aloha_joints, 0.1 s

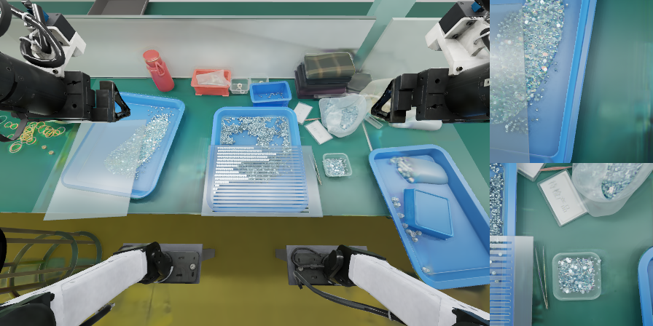R joints -13 76 99 -84 -5 -12, 271 -273 311, 50 -1 -87, 1 -100 1, 92. L joints 13 78 98 -84 6 11, 275 276 295, 45 0 -89, 1 -100 0, 92. Camera 52 2 559, 41 1 -91, 1 -100 0
[0.218, 1.355, 1.707, -1.474, 0.102, 0.196, 1.00, -0.223, 1.325, 1.726, -1.469, -0.094, -0.206, 1.00]

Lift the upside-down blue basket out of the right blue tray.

[0.218, 1.355, 1.707, -1.474, 0.102, 0.196, 1.00, -0.243, 1.297, 1.696, -1.456, -0.073, -0.166, 0.61]
